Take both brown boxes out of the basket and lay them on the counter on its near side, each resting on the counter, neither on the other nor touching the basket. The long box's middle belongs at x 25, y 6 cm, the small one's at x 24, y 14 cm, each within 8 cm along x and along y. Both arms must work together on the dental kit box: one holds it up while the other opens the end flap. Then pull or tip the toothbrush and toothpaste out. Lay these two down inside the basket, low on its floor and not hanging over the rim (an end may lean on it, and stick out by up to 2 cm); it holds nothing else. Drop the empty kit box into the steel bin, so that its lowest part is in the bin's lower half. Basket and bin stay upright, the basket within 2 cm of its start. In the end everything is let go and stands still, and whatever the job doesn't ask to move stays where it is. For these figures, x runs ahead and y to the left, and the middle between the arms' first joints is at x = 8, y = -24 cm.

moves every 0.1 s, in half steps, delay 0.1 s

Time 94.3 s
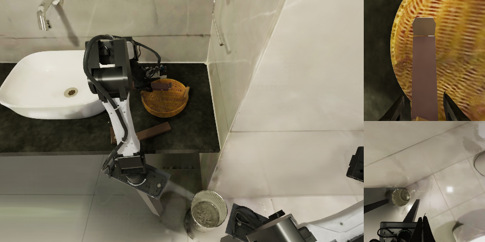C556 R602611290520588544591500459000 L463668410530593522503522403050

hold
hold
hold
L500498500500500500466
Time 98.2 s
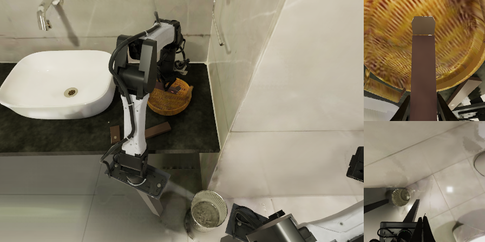C556 R602611290520588544591500459000 L480655396484598490551500414032

L497484512505500505490
L497486512506500503490
L497490510
L500494504
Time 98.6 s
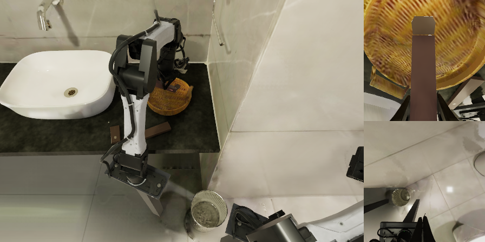C556 R602611290520588544591500459000 L479654397482598492551502414032

L500494504
L500496502
hold
hold
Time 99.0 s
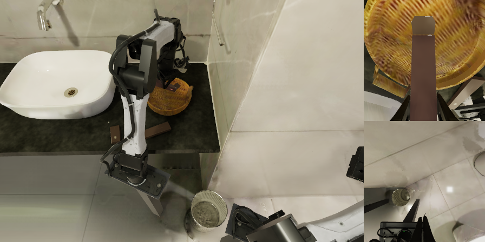C556 R602611290520588544591500459000 L479653397482598493551503414032

hold
L500496500511500491490
L502492500522502485490
L501484494542504467490
L501468488558508453490
L498460482568510442490
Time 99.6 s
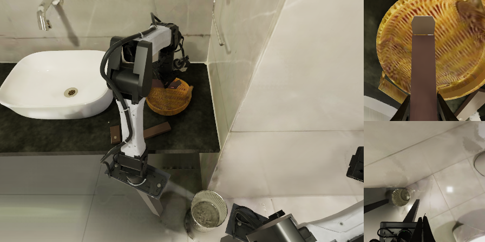C556 R602611290520588544591500459000 L480653400494598517553518417032

L503464476568514440490
L510476471566520440490
L516484470564522439490
L520486468564524437490
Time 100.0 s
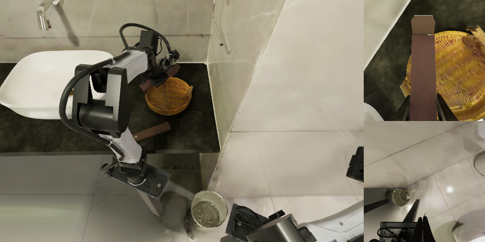C556 R602611290520588544591500459000 L478648402519580557559537428032

L524486467564526437490
L527490463562526437490
L527494461558526435490
L525508459537524444490
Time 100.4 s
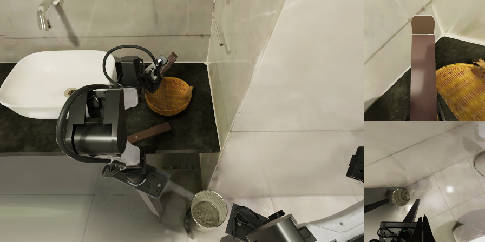C556 R602611290520588544591500459000 L478640404542531585566553448032

L521538460512522455490
L516538468496516471490
L511530475488512482490
L509518479491508491490
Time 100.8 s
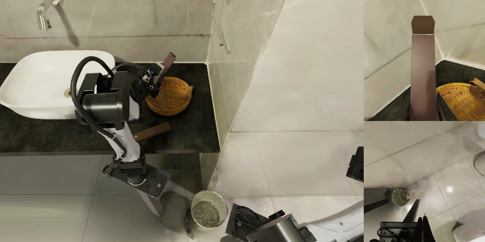C556 R602611290520588544591500459000 L480641402553508584573546450032

L504510482495506495490
L504512482496504498490
L502512484
L502508486
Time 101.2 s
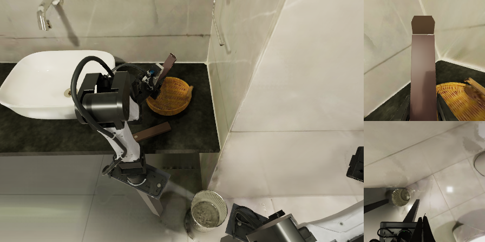C556 R602611290520588544591500459000 L481642401555508583573544448032

L501504492
L500500496
hold
hold
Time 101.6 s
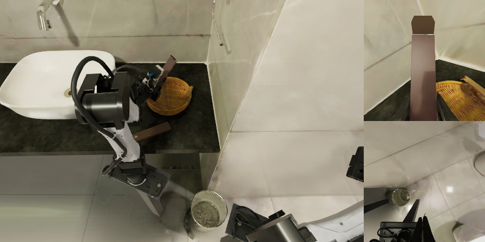C556 R602611290520588544591500459000 L481643400556508583573543447032

hold
L496508498492498513490
L493516493485496526490
L485514492481494554490
L476504499482496576490
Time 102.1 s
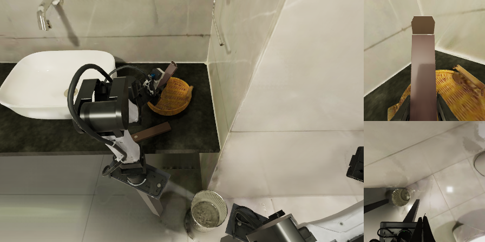C556 R602611290520588544591500459000 L481650396555526580571536439032

L469494508486498595490
L468492514487502603490
L462500515485502605490
L456506515481500606490
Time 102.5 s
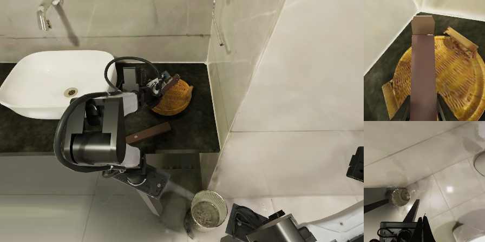C556 R602611290520588544591500459000 L477657390534568565549546426032

L463496524481500602490
L474488529482502598490
L481474536484506593490
L487466539487508591490
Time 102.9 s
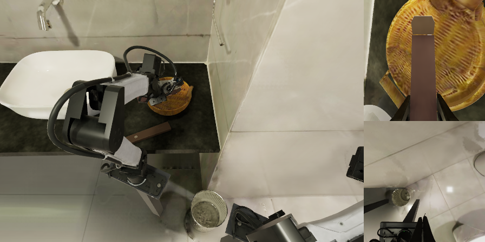C556 R602611290520588544591500459000 L476659390500587549521548415032

L499456542489514587490
L508448545491522586490
L514442548494528584490
L518440549494530582490
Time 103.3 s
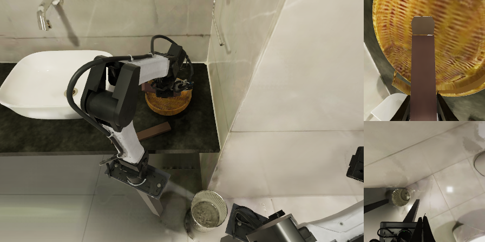C556 R602611290520588544591500459000 L478655394469586540492539409032

L517444544495530574490
L515448540496528566490
L506458531500518546490
L503468523504512529490
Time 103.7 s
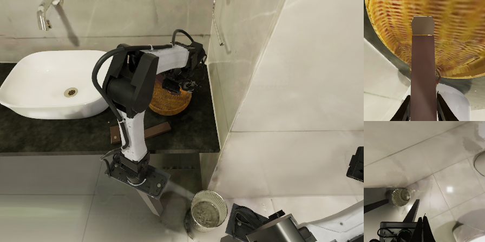C556 R602611290520588544591500459000 L481650399450577541469528409032

L500474516506506519490
L501478510502506514490
L505480511503506510490
L507482511503506510490
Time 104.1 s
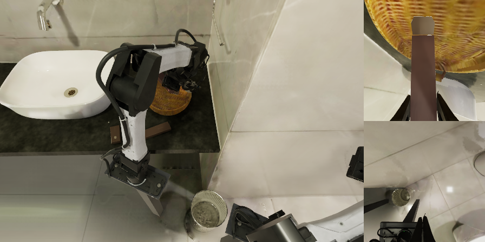C556 R602611290520588544591500459000 L480648399447574542467527410032

L505486509501504508490
L501492504
hold
hold
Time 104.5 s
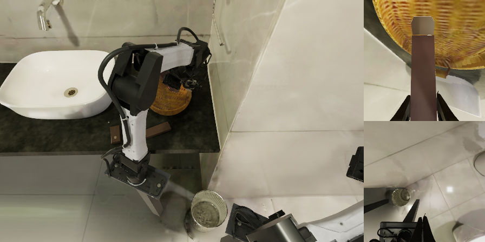C556 R602611290520588544591500459000 L481646401446572544464527411032

hold
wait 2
L476434481
L452364464
L431290453509500495490
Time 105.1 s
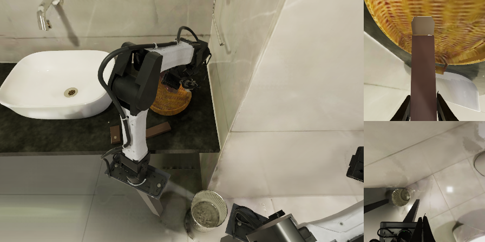C556 R602611290520588544591500459000 L478641397442572539462518409032

L421242454518500488490
L491456505516500488490
L569688559511500491490
L523616511486500502490
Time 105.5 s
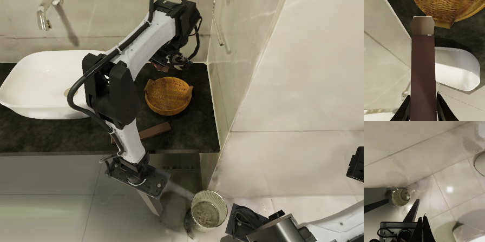C556 R602611290520588544591500459000 L476620400449568553464539415032

L436420430473498509490
L447370455507496493490
L506464519535496480490
L520560517509498495490
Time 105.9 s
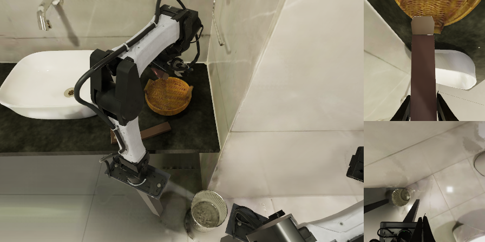C556 R602611290520588544591500459000 L472615395447570549464534413032

L510586499483498506490
L499538494494498501490
L497510494
L497508492
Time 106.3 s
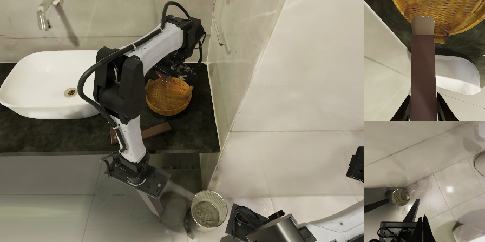C556 R602611290520588544591500459000 L474625396445571544462525411032

L497506492
L497502494
L499498496
L499496496
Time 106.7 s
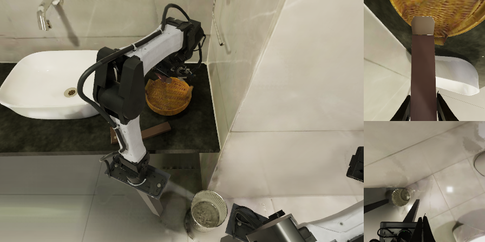C556 R602611290520588544591500459000 L474626396445571544462525411032

hold
hold
hold
hold
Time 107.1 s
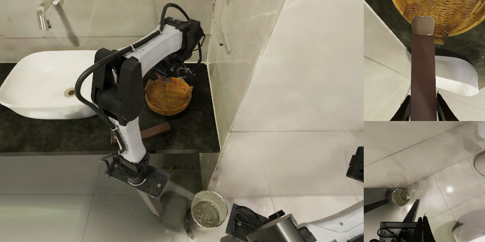C556 R602611290520588544591500459000 L474626395445571544463526411032

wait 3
L502506498498492488490
L502512496497484477490
L509524493496466451490
L513530494495448429490
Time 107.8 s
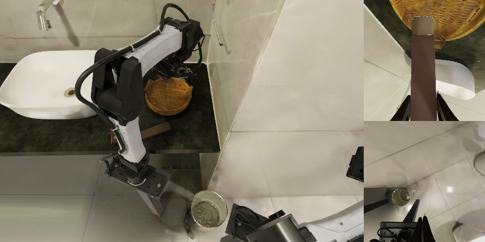C556 R602611290520588544591500459000 L474628394450577539471528408032

L521536495495436413490
L529544494492432404490
L535550490489432398490
L540548489489432396490
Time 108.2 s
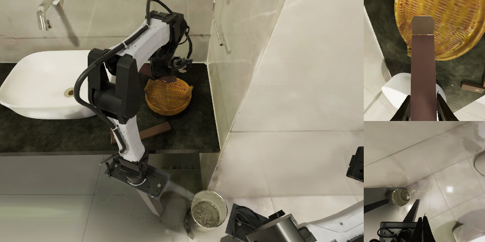C556 R602611290520588544591500459000 L474633392472592526511531405032

L543548481487432394490
L545540475487434394490
L547534478487434392490
L547530478485434391490
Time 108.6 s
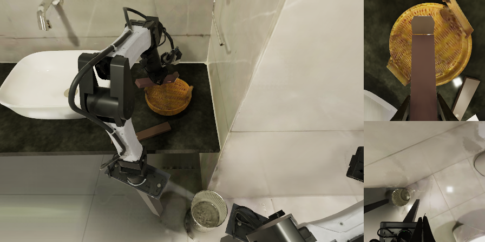C556 R602611290520588544591500459000 L477643391517596523561508421032

L547528478486434389490
L545524475484436389490
L544520473482438387490
L542518473480438387490
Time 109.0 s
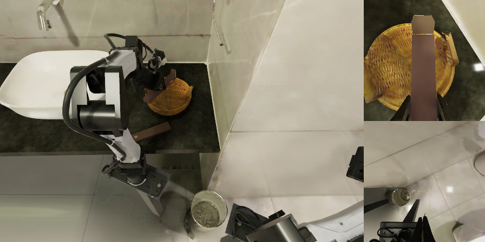C556 R602611290520588544591500459000 L481650390549580535580476444032

L540518471478440384490
L536520466472440384490
L531520464464452397490
L523526463459464410490
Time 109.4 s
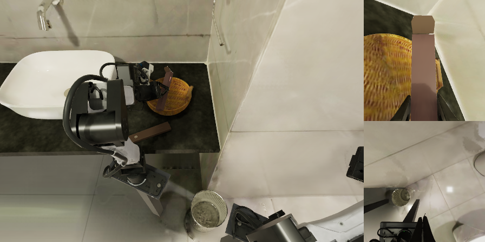C556 R602611290520588544591500459000 L485653390567544559571438466032

L515524478456478452490
L508532483449488486490
L502520498455496525490
L497486528473504553490
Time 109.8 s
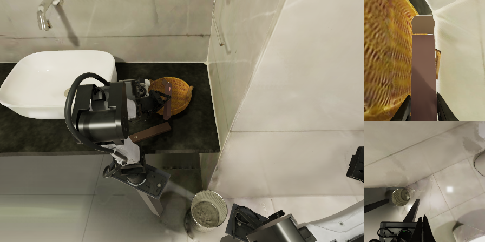C556 R602611290520588544591500459000 L488660383569545556556417498032

L491476543483510570490
L486484545486512579490
L482492546483514574490
L478502544477514568490
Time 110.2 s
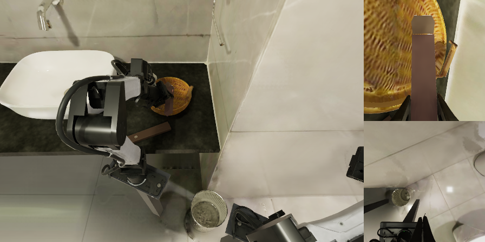C556 R602611290520588544591500459000 L489658384554575538578439510032

L478498548475516555490
L482492548476518545490
L486490551475520537490
L490490547474520533490
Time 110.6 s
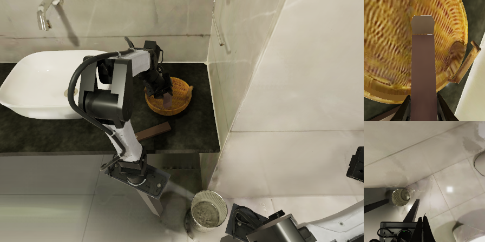C556 R602611290520588544591500459000 L487657388532594514593467514032

L494490548472520529490
L496488548473520523490
L498486548474518517490
L498486548474518515490
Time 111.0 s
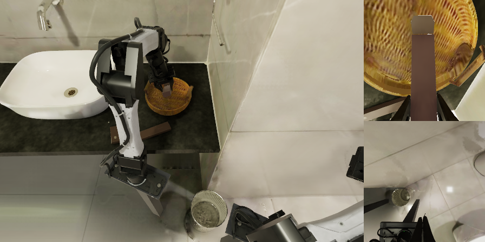C556 R602611290520588544591500459000 L487654393522598496597479513032

L500496536485516510490
L501506526495512505490
L501506512498510504490
L501506508498508502490
